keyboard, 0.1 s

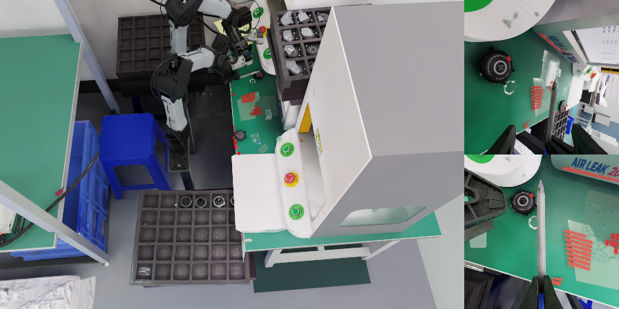R 25 1270 992, 50 84 20, 36 1 -93, 7. L 69 1257 1062, 45 57 -69, 24 -82 -52, 58. Camera 1353, 0 90 44, 100 0 0

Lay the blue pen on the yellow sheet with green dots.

R> a2 r1 q1 x7 L> d1 f1 s1 x1
